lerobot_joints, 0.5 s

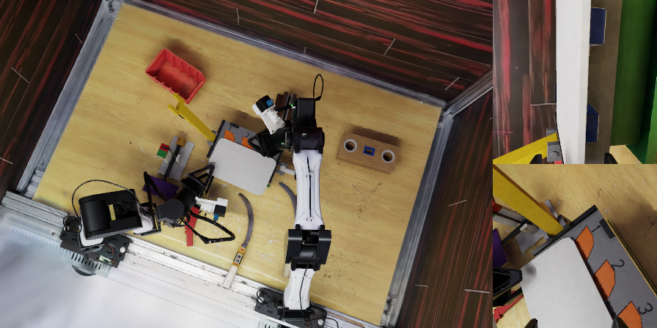R joints 18 122 117 -69 -40 -25, 406 -58 195, -1 68 -74, 76 -48 -44, 47. L joints -57 111 20 78 -37 77, 293 46 87, 93 -32 -18, -20 -3 -98, 39. Camera 69 -144 1469, 20 7 -98, 33 -94 0
{"right_j1.pos": 17.8, "right_j2.pos": 121.9, "right_j3.pos": 116.7, "right_j4.pos": -69.2, "right_j5.pos": -40.0, "right_j6.pos": -25.5, "right_grip.pos": 51, "left_j1.pos": -56.5, "left_j2.pos": 110.9, "left_j3.pos": 20.4, "left_j4.pos": 78.3, "left_j5.pos": -36.5, "left_j6.pos": 77.2, "left_grip.pos": 41}

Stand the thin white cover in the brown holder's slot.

{"right_j1.pos": 17.8, "right_j2.pos": 121.9, "right_j3.pos": 116.7, "right_j4.pos": -69.2, "right_j5.pos": -40.0, "right_j6.pos": -25.5, "right_grip.pos": 52, "left_j1.pos": -55.4, "left_j2.pos": 111.1, "left_j3.pos": 20.6, "left_j4.pos": 78.2, "left_j5.pos": -34.8, "left_j6.pos": 78.2, "left_grip.pos": 43}
